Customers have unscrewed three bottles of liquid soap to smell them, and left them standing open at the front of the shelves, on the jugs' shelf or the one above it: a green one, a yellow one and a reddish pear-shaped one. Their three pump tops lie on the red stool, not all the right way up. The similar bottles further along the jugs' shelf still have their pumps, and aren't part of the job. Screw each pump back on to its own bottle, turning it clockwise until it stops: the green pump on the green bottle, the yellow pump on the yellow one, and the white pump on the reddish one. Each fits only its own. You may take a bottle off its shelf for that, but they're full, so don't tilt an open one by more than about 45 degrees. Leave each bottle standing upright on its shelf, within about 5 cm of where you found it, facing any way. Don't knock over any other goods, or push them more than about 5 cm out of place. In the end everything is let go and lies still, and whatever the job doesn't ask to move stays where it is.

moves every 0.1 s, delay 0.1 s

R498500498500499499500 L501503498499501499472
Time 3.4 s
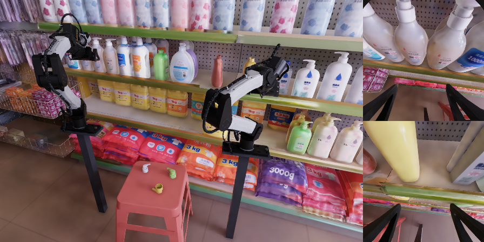C530 R590602498519555581598498479094 L370584565520557579597496478094

R495499495500498497500 L503507496498502499472
R487497493501495492500 L510521485493506496485
R478495491502492488500 L517535474488510493500
R471494495505490485500 L527550457483515491500
R469497499506489485500 L533557446480518491500
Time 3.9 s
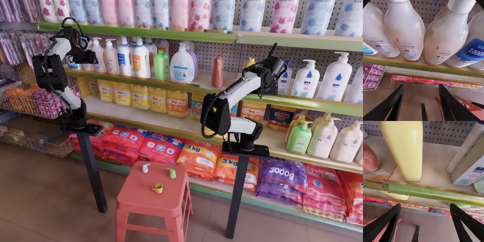C530 R586601496519552583598490484094 L372591561525562574596491474067

R475499502506493489500 L541561439478520492500
R487493504510501491500 L546561436477520493500
R496487507513507494500 L551560436477520496500
R504484508516513496500 L550559437476517497500
R504481511519517500500 L548559443477512501500
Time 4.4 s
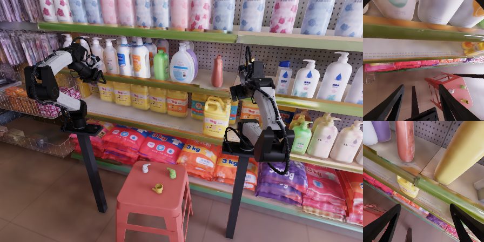C530 R567605496499548588596476514094 L389614538546576546585476454067

R499478513523517503500 L544558449478507505500
R488476518527515509500 L545557459481503508500
R483475523529515514500 L548552471486499508500
R480475530528513519500 L555552481489497509500
R476472534527508522500 L562550486492497508500
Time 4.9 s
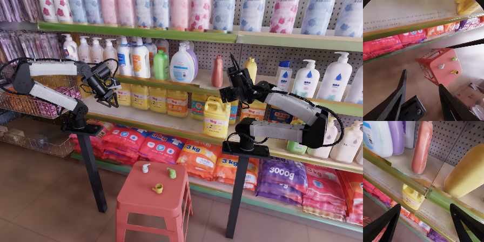C530 R555605500496528596595473512094 L409638514543590507574469440067

R479468536524504524500 L567548487495499507500
R479465535522499523500 L571546485497501506500
R481465526519495520500 L571540476499503504500
R482468518516492517500 L572536468500505502500
R486472508513493513500 L562538456501506504500
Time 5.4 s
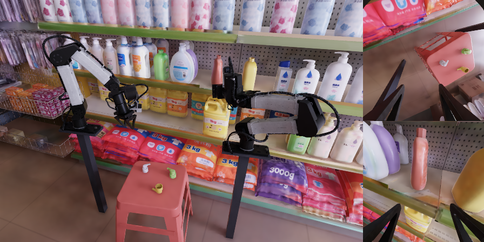C530 R549602513501511599599489500094 L430662502521598493574479436067

R491478504510495509500 L551543448502506507500
R493485501507496506500 L539544446503505509500
R495489500505497504500 L531544448504505510500
R496492500504497503500 L521537459505503510500
R497493500503497502500 L514532467506503509500
